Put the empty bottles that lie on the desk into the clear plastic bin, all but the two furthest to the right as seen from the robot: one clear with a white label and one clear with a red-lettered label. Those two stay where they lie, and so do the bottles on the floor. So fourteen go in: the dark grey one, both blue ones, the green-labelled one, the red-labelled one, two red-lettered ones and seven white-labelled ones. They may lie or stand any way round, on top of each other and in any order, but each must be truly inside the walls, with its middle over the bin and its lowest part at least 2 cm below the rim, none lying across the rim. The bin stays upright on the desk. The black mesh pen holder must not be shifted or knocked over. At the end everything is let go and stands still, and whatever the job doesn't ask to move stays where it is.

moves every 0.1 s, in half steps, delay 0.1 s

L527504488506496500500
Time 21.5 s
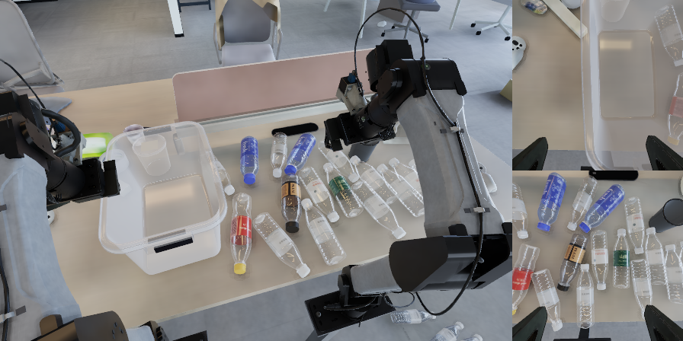C548 R552602365489587548596498527092 L418606329488589544596499529092

L552508477513492500500
L596508457527484502500
L621504442537478503500
L634512430539468502500
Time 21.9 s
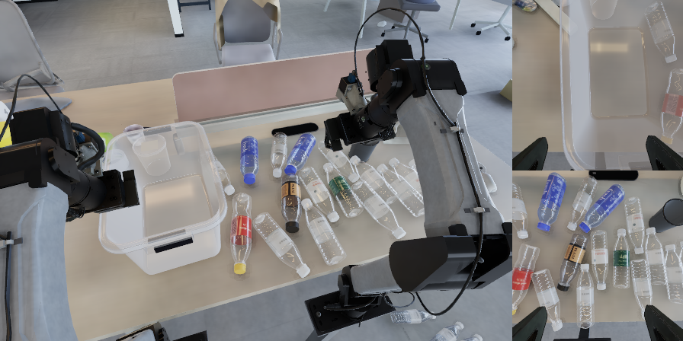C548 R552602365489587548596498527092 L430610325488586550596497527092

L625520433540458500500
L609532449541446496500
L596534464547434496500
L606542484555434492500
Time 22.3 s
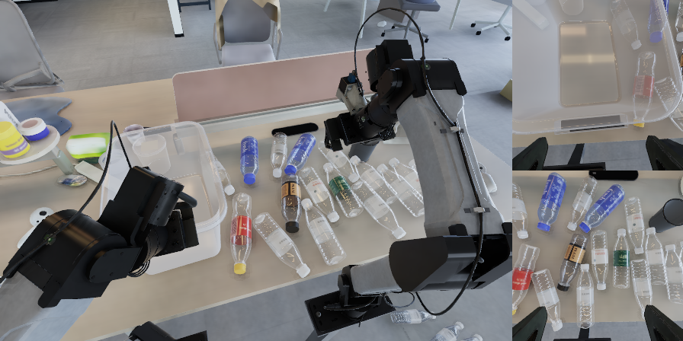C548 R552602365489587548596498527092 L457616312488580559597496525092

L631550498561438488500
L649566514559446481500
L656580525552452477500
L640586543530460472500
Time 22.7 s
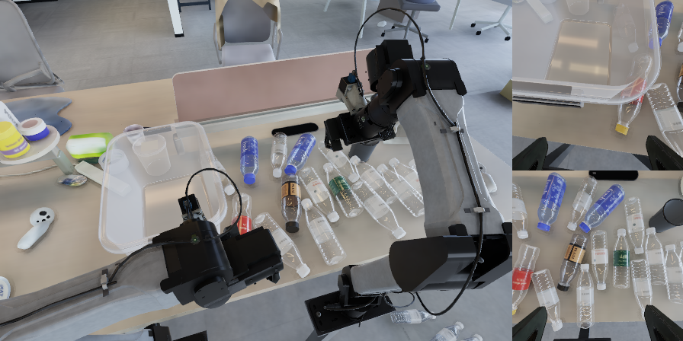C548 R552602365489587548596498527092 L478628311473570566591495542092

L614578556507472471500
L605572572476486476500
L608572581452496480500
L604564582433506480500
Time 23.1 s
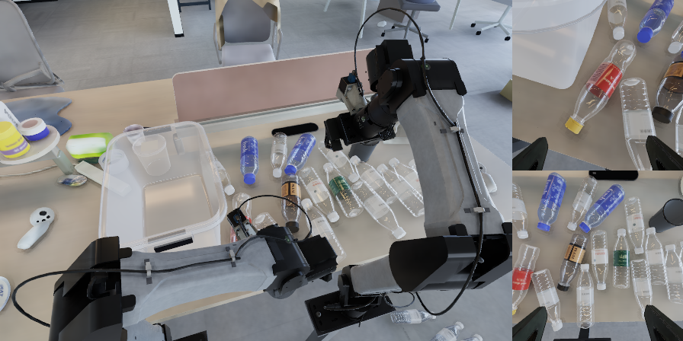C548 R552602365489587548596498527092 L498645321472573562581484556092

L601560572423512479500
L587546555431514478500
L573536540442514479500
L551516517463512484500
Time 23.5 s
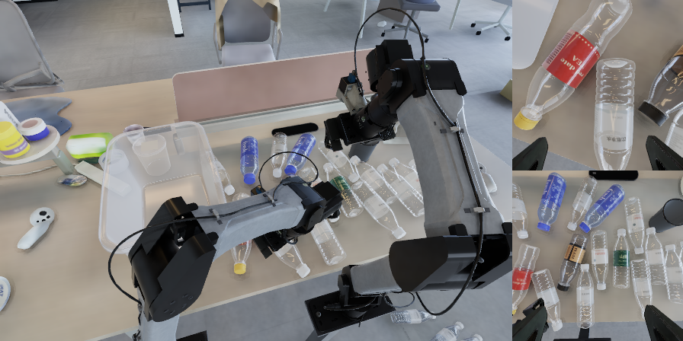C548 R552602365489587548596498527092 L511655334477592532579498561092

L535502507482510486500
L522492503492508491500
L517488507496504492500
L513486511
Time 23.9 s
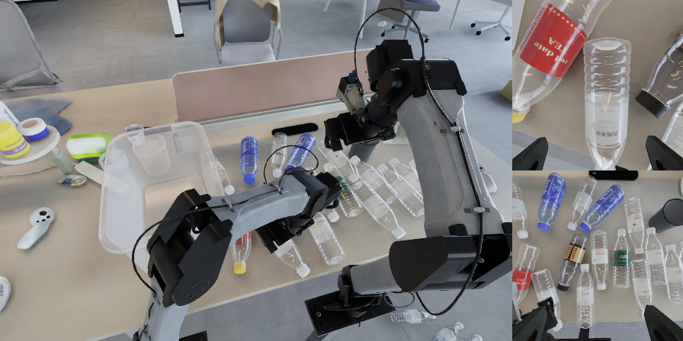C548 R552602365489587548596498527092 L515658334483596521581502559092

L511490510
L506494508
L503498505
L501500504
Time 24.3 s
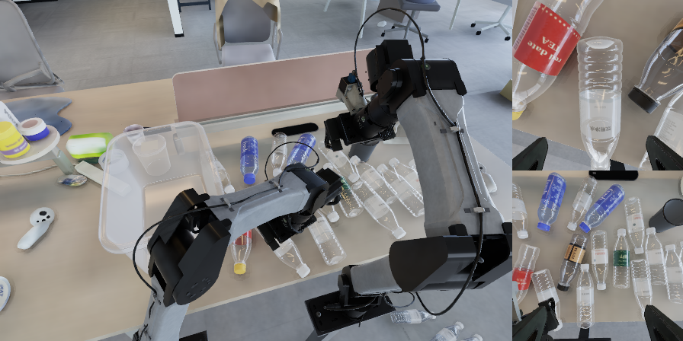C548 R552602365489587548596498527092 L517657335485597521581500558092

hold
hold
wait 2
L504520495502498501494
L509540492502496501494
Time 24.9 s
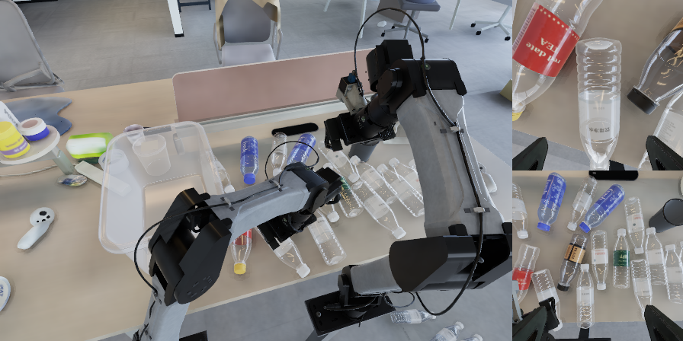C548 R552602365489587548596498527092 L517657335485597521582500558091

L506574489499496502493
L492602485496496507500
L486602479495498509500
L486586479495498509500
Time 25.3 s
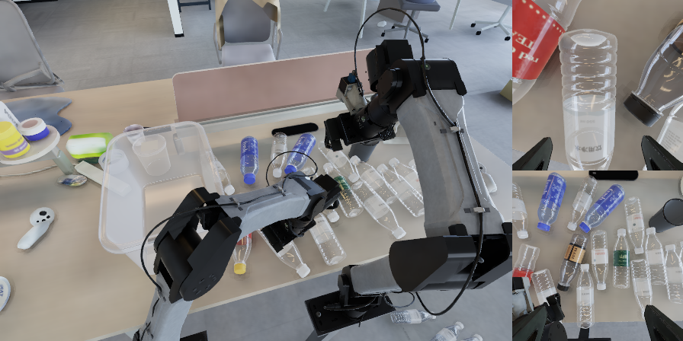C548 R552602365489587548596498527092 L519668337486597522581498559084

L488562479496498505500
L491552482
L489538482
L489528482498500506500
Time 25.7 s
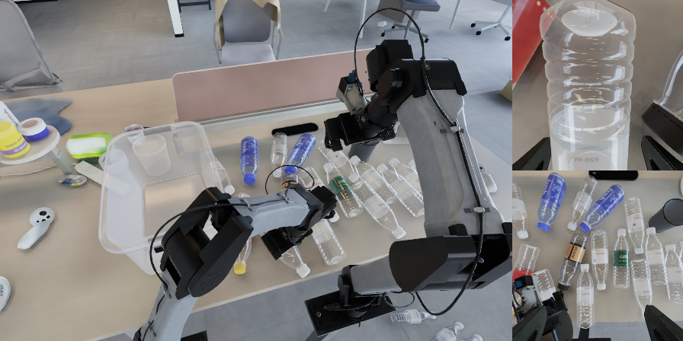C548 R552602365489587548596498527092 L518674336486597522581499559084

L489520482498500506494
L491518482498498506494
L491518482498498506489
L491518482499500504489
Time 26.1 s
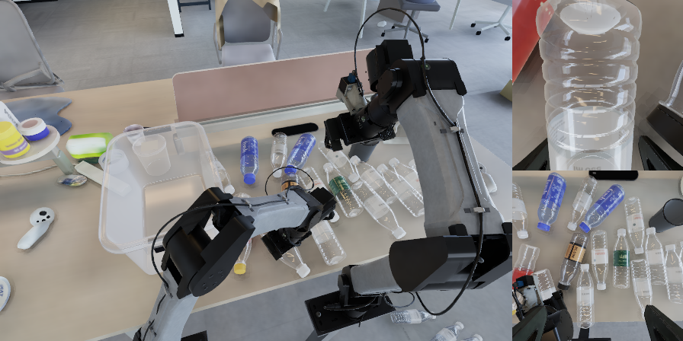C548 R552602365489587548596498527092 L518676336485597521581499559076

L492514485499500504489
L494506492499500502489
L498500499502500501489
L498500499502500501489
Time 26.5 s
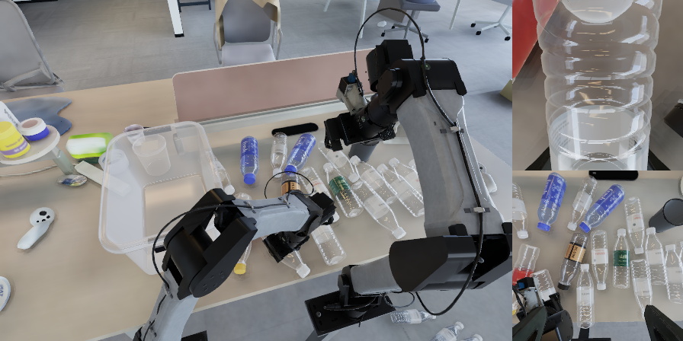C548 R552602365489587548596498527092 L517678334484597520580501559060

L500498500500500500489
L498500499500500500489
L500500500500500500489
L498500499500500500494
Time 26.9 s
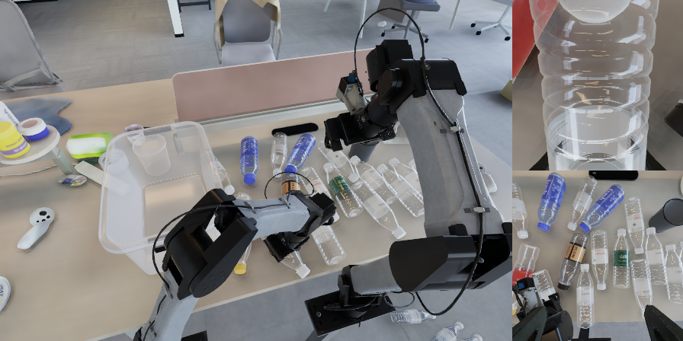C548 R552602365489587547596498527092 L517678334484597520580501559057

L497470501500500500494
L496440501503502499494
L491388510511506493504
L495338528523512482500
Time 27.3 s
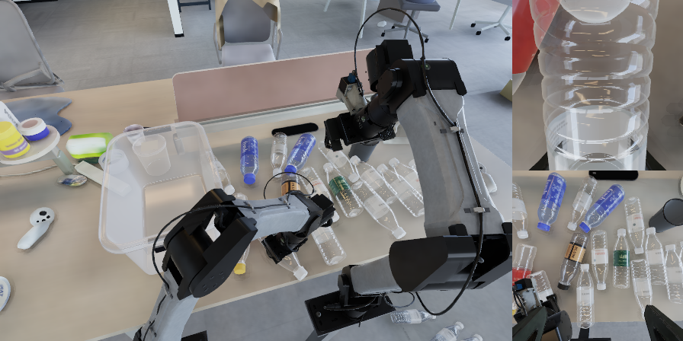C548 R552602365489587547596498527092 L514677332480596518580506559057

L490298545534520473500
L480288555539524470500
L462296559536526474500
L451306560533526477500
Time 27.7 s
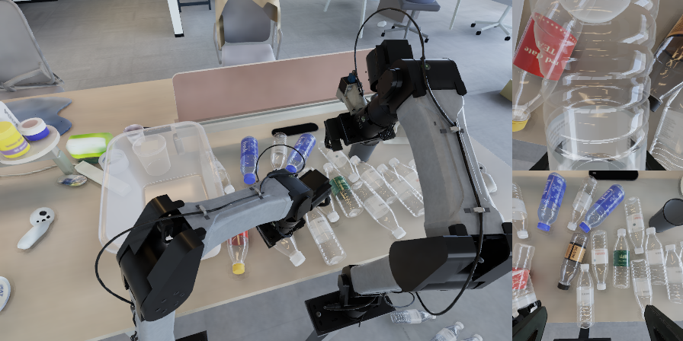C548 R552602365489587547596498527092 L511651335492595530584490553057

L442316561526528479500
L437318559522528478500
L426328560514528475500
L418336558510528474500
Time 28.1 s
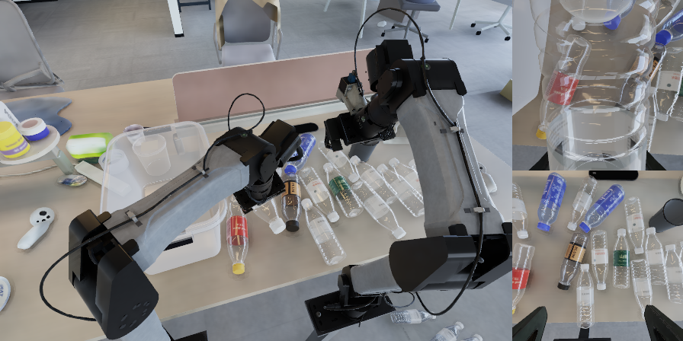C548 R552602365489587547596498527092 L499627345502592540587478545057

L405364560506524475500
L398394562502522475500
L389452563493514477500
L385490564488506477500
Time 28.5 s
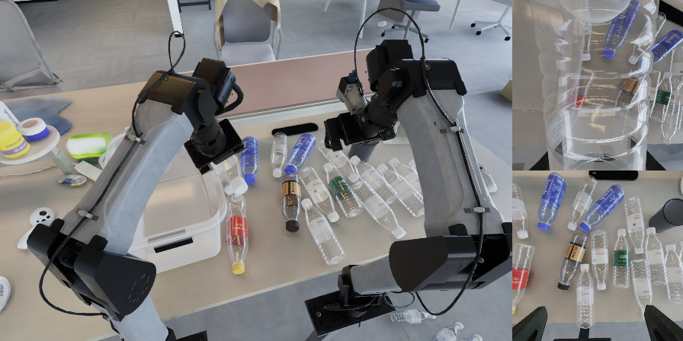C548 R552602365489587547596498527092 L476607357513591538584469545057

L386522560490494478500
L391540559494482479500
L399562560499468483500
L403590555496454486500
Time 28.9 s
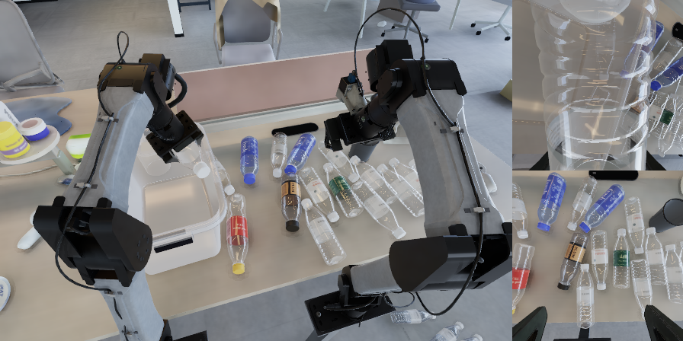C548 R552602365489587547596498527092 L454614368514592536574466558057

L411614549493438489500
L415624548495424490500
L421632548495410496500
L422638546496400501500
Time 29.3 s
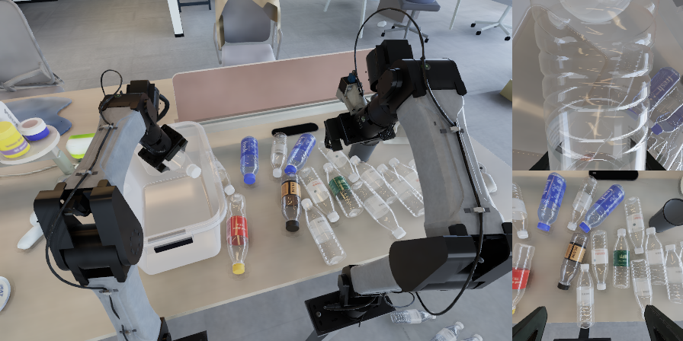C548 R552602365489587547596498527092 L442632377507592539554463576057

L427644544496392505500
L432644543495386509500
L442628536495394509500
L457610537498404512500
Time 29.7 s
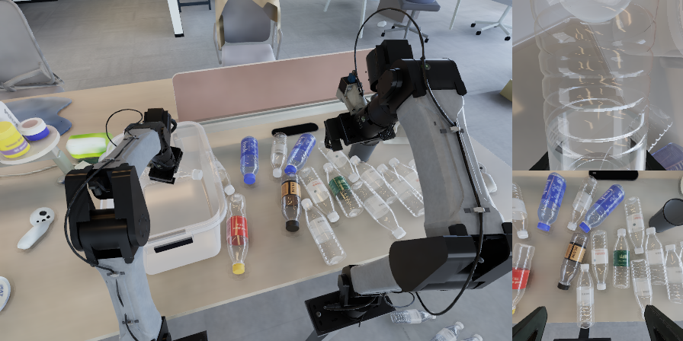C548 R552602365489587547596498527092 L432658385484593533510468594057

L466568540506424513500
L470534547513440513500
L476510543516460509500
L482504536513474506500
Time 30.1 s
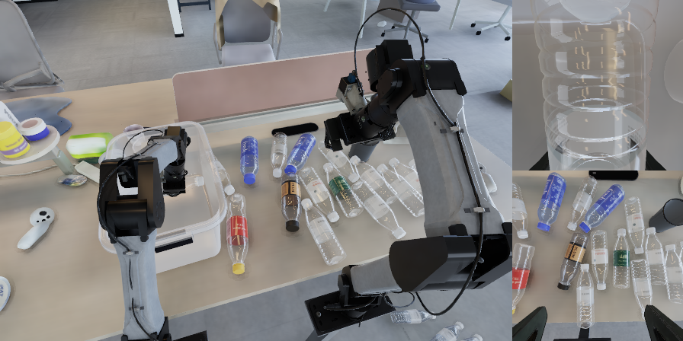C548 R552602365489587547596498527092 L428675387469593520477472593057

L489496528511484506514
L493488527510492503513
L496486524508496502509
L500488521506498500500
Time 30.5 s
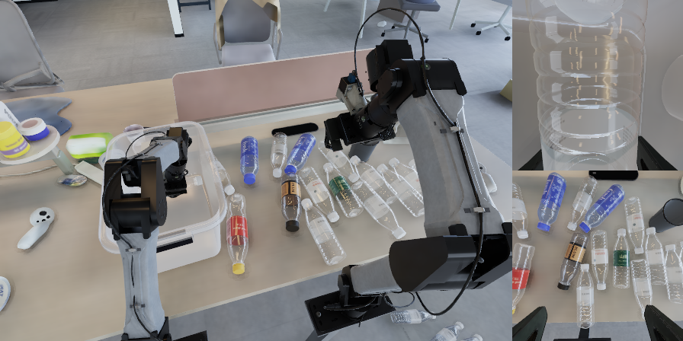C548 R552602365489587547596498527092 L426677388465592519470469590069

L500490521506498500500
L500490521
L500490515
L499492508
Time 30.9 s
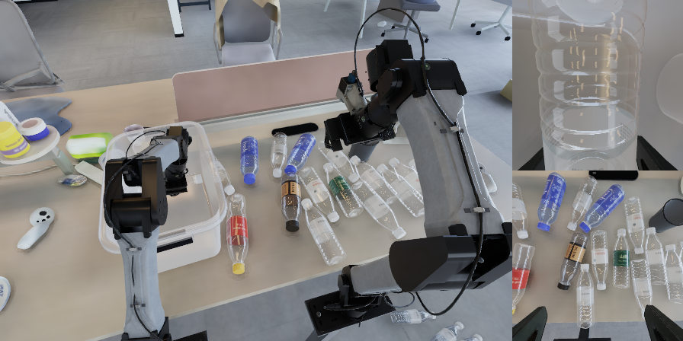C548 R552602365489587547596498527092 L426676390465591521469468589069

L501496504
hold
hold
hold
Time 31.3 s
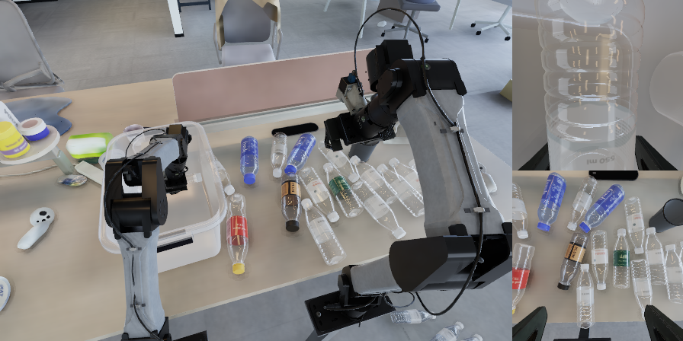C548 R552602365489587547596498527092 L426675391464591522469467589069

hold
R521522499489494503500 L502472488496502501500
R543544497479488508500 L505442477493504502500
R575582495465478512500 L504392461484512505500
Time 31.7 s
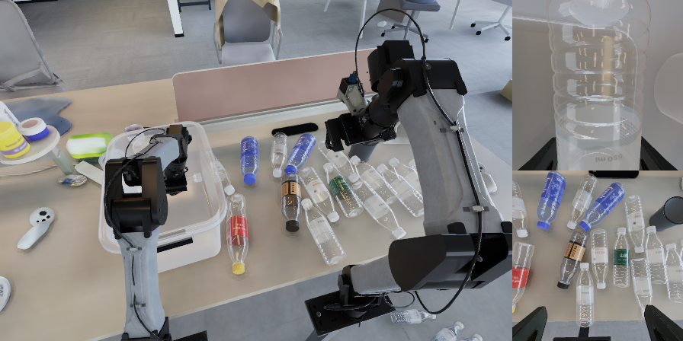C548 R554603365488589545596499527092 L426675389465592518469471590069

R590608495457466516500 L503344451479520508500
R594626495464460514500 L493306451481534515500
R593630498475458513500 L486292453484544518500
R591630498495468503500 L475294441487560521500
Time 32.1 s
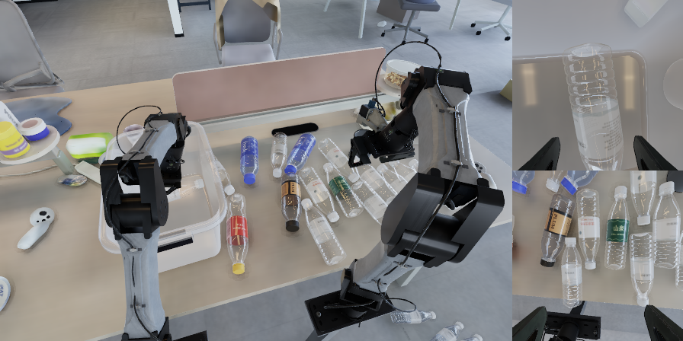C548 R572622363480596519594513531092 L427657378463593501479491597069

R594630503510478495500 L466306435490570524500
R583624497517486493500 L453318418492582525500
R574616492518492491500 L438324405491588527500
R555594492515496492500 L420348384492596525500
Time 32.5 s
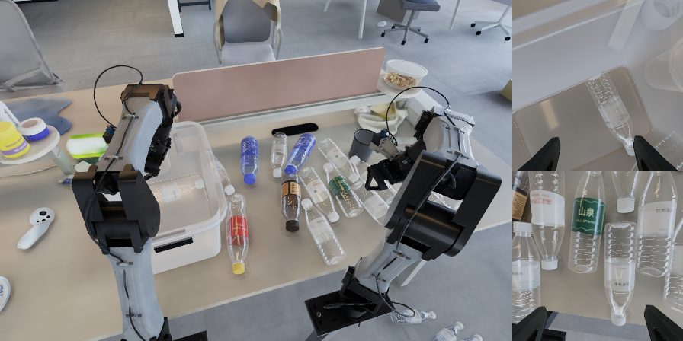C548 R591647365485596524593506537092 L423625366456589512519496598069

R538572491514496496500 L403374376490602524500
R518540495509496499500 L398404366489610522500
R503518497506496502500 L404424368489618515500
R497506501503496503500 L418446381489620509500
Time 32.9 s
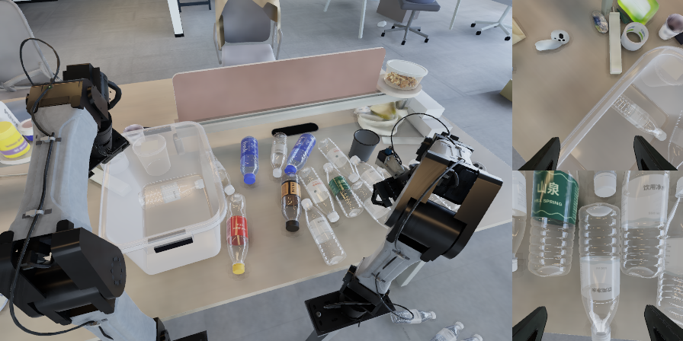C548 R596656364488595528593501537092 L405606349455583531553497585069

R497502503503496503500 L434460403492620506500
R497502503503496503500 L463476438497610501500
R497502503503498503500 L480468464508596501500
L499472496514572502500
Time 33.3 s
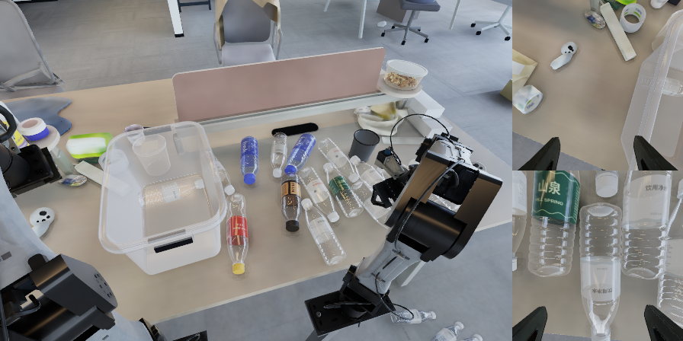C548 R596656364488595528593501538092 L389601329472586541583501555069

L509480511513548504500
L517484514511530504500
L515484507510518501500
L510486503508510501500
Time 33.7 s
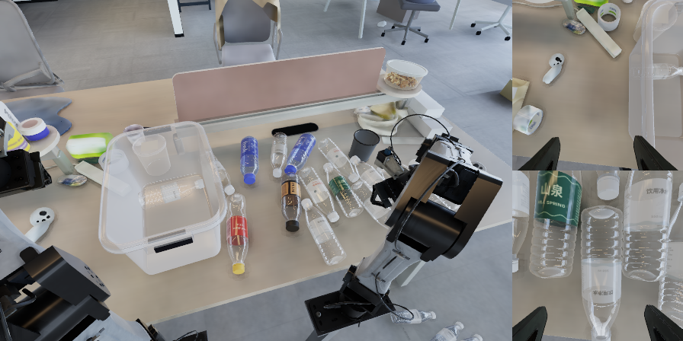C548 R595656364487595529592501538092 L389600329481585549593500536069

L508486502508508501500
L506488500506504500500
L504490499
L503492499
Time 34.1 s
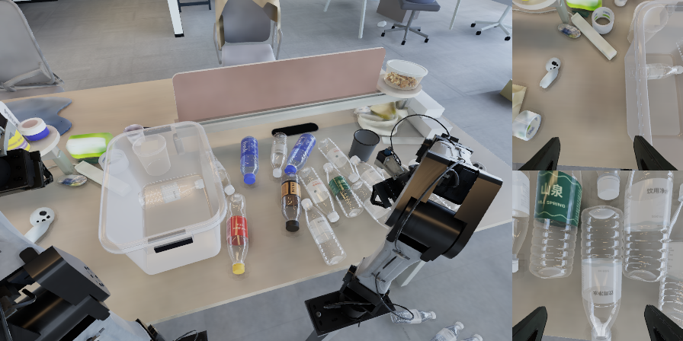C548 R595656364486595529592501538092 L389599330483584551595499532069

L503494497
L501496496
L501496496
L501496496
L503496497
L503496497
hold
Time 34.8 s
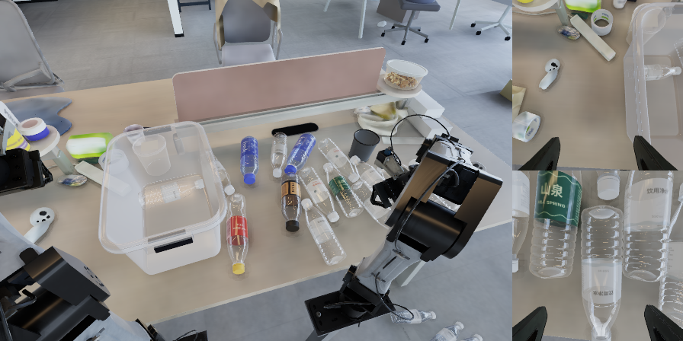C548 R595656364486595529592501538092 L390598330484584552595499532069

hold
hold
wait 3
R508520496500500500494
R515540492500502500494
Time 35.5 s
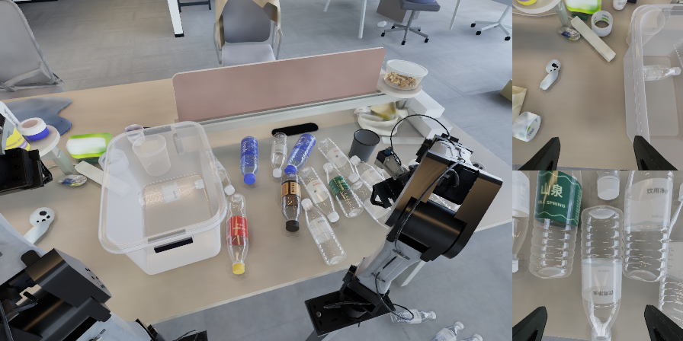C548 R596656364487595530593501538091 L390597329483583553595499532069

R509570490
R501586492
R494580494
R494566494
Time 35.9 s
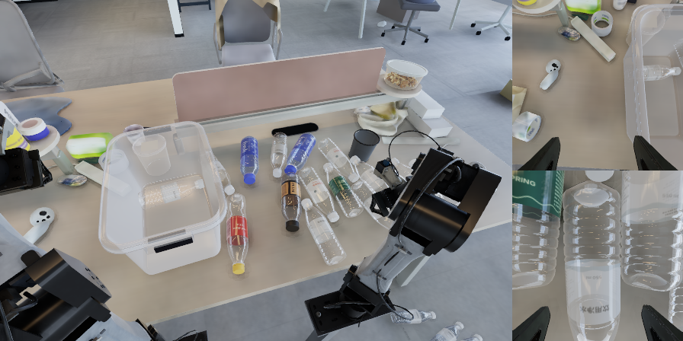C548 R598668364488594530593500536087 L390597329483583553595499532069

R497546497
R496534499
R496518499
R498508499
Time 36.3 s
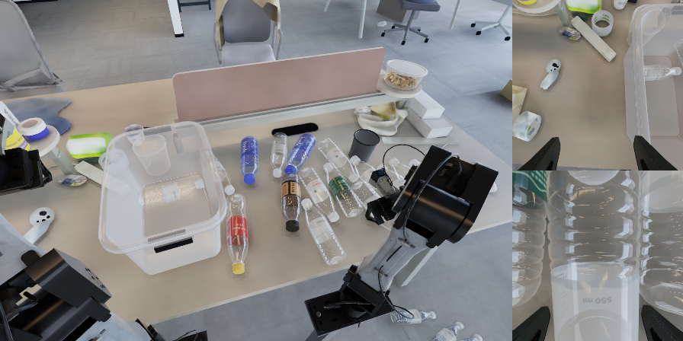C548 R597677363487595529593501536087 L390598329483583553595499532069

R499502502502498501494
R499500502502498501494
R497500501502498501489
R497500501502498501489
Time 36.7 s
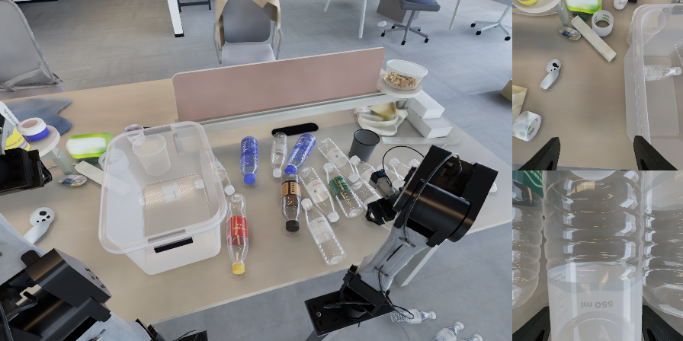C548 R597677363487595529593501536079 L390598329483583553595499532069

R497500501500498500489
R497498501500498500489
R499498502500500500489
R499498502500500500489
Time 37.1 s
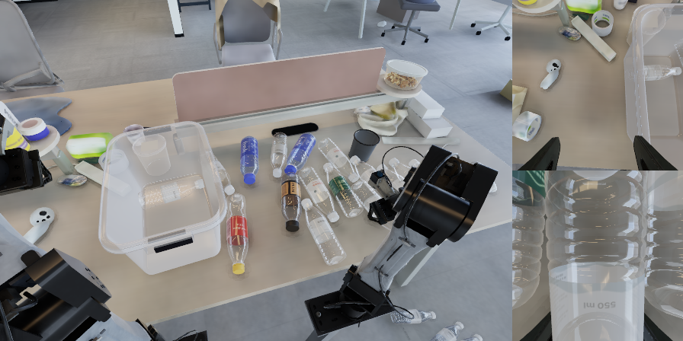C548 R597678363487595530593501537060 L390598329483583552595499532069

R499498502500500500489
R499498502500500500489
R499498502500500500489
R499498502500500500494
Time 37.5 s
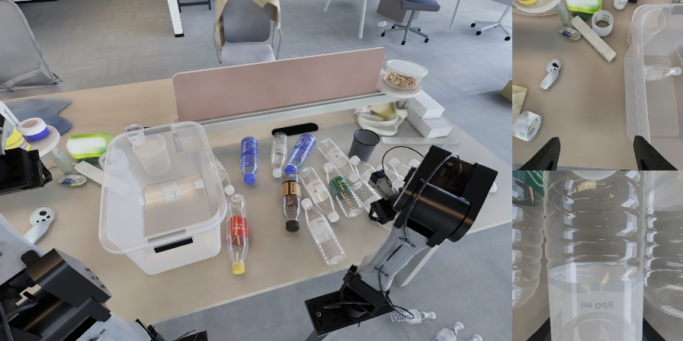C548 R597678363487595530593501537057 L390598329483583552595499532069

R499498502500500500494
R496470501502500501494
R492440499503500499504
R469394498510502495500
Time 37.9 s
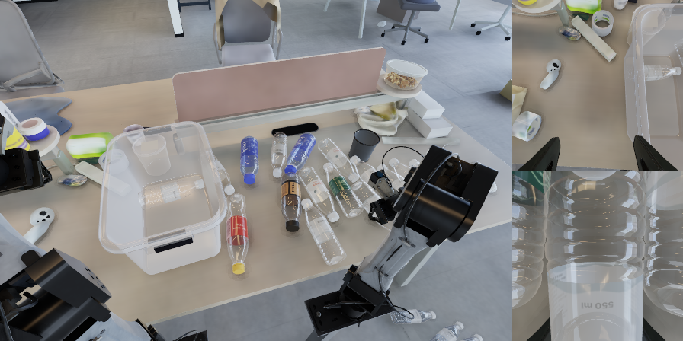C548 R596677361485595528593504537057 L390598329483583552595499532069

R456354507521504486500
R427342506528504479500
R407352502528504479500
R390374488521504480500
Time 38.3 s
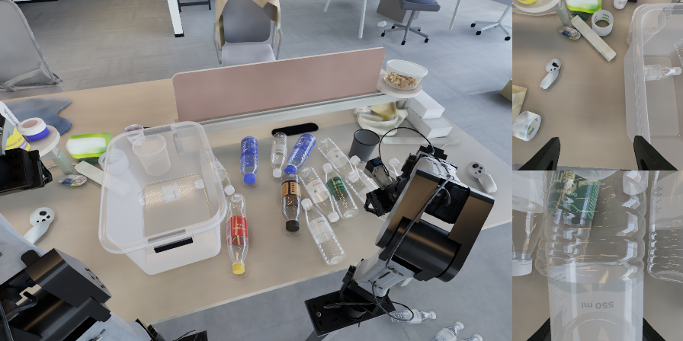C548 R585657360488593535592497539057 L390598329483583552595499532069

R385390478517506480500
R386400476515506480500
R387400478516508478500
R388400483519510475500
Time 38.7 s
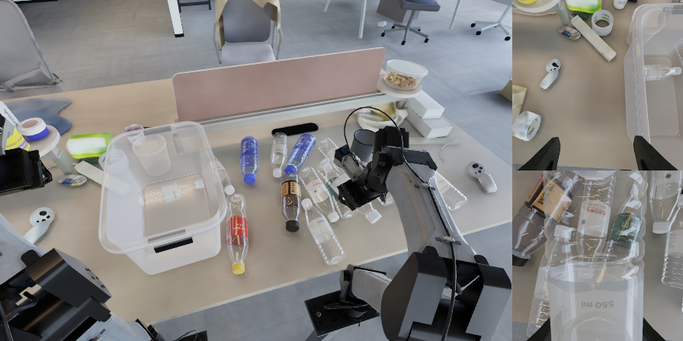C548 R560641355491591540587487548057 L390598329483583552595499532069

R389404485521512475500
R392408488525514474500
R392410495527516475500
R387412499530512478500
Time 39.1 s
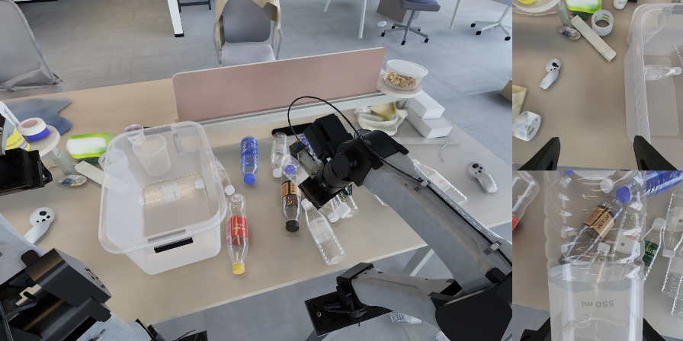C548 R532628348498591542575474560057 L390598329483583552595499532069

R381410506535510484500
R372412507537502489500
R365416507537496491500
R360422505536488493500
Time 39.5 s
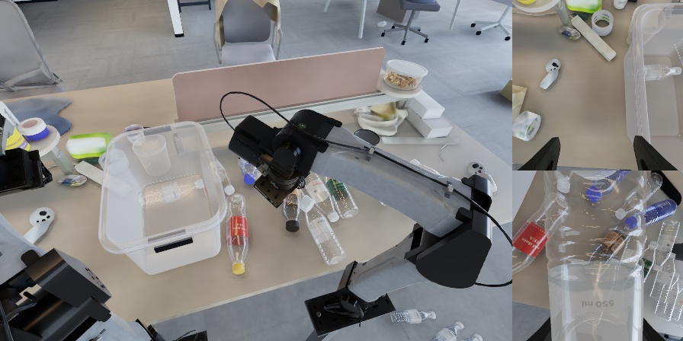C548 R511619345504587548568462563057 L390598329483583552595499532069

R353426505538482493500
R351434505537472495500
R347440505535466496500
R348454510533460496500
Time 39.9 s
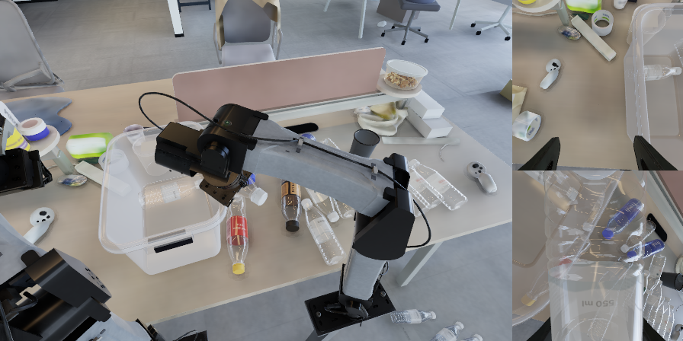C548 R484611343499581558556452568057 L390598329483583552595499532069

R345466511531454495500
R355492521523452493500
R366512526518450491500
R393548539506450487500
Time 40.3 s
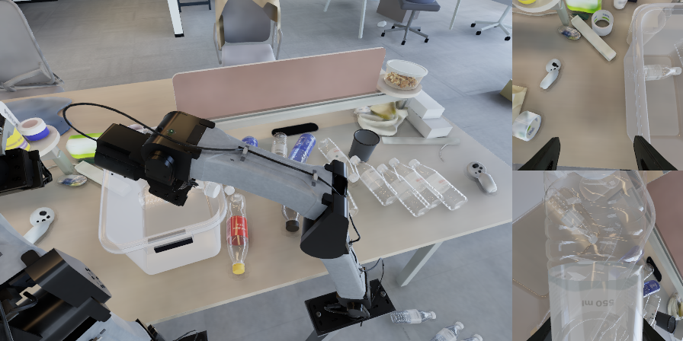C548 R457610344483575563540446574057 L390598329483583552595499532069

R413576543495450484500
R448612557485446481500
R470646566478440478500
R490668558474432477500
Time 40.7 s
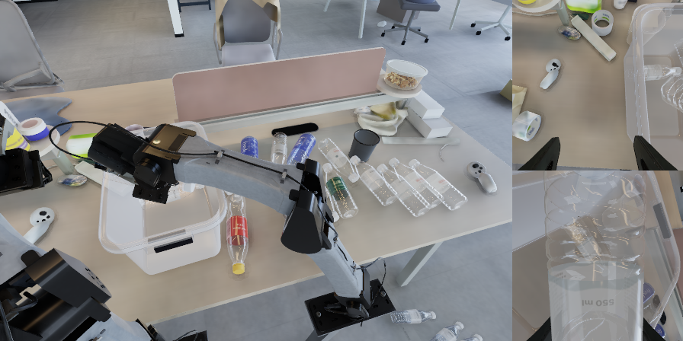C548 R441628353469579552515450585057 L390598329483583552595499532069

R494658546472424483500
R491654533473424485500
R488658525475426488500
R487644515482444490500
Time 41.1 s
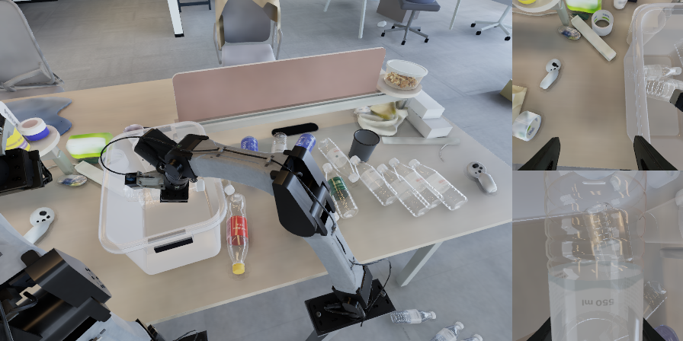C548 R440649363462587532487461591057 L390598329483583552595499532069

R491624508489464494500
R486580525496478499500
R481548546498488499500
R479522567
